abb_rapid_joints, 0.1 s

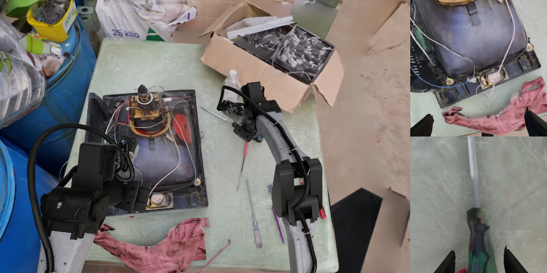R joints 12 145 124 -51 1 -44, 548 -109 22, 31 7 -95, 80 -56 22, 47. L joints -4 66 74 -70 4 9, 259 203 248, 46 -9 -88, -23 -97 -2, 91. Camera 33 20 931, 47 1 -88, 4 -100 1
T_ROB_R: MoveAbsJ [12.4,144.6,123.9,-51.1,0.7,-43.8], vmax, fine, tool0;
T_ROB_R: g_MoveTo 46.5;
T_ROB_L: MoveAbsJ [-3.9,66.2,73.7,-70.1,3.7,9.3], vmax, fine, tool0;
T_ROB_L: g_MoveTo 90.9;

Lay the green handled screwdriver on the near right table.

T_ROB_R: MoveAbsJ [12.4,145.0,124.8,-51.8,0.8,-43.7], vmax, fine, tool0;
T_ROB_R: g_MoveTo 3.3;
T_ROB_L: g_MoveTo 90.8;
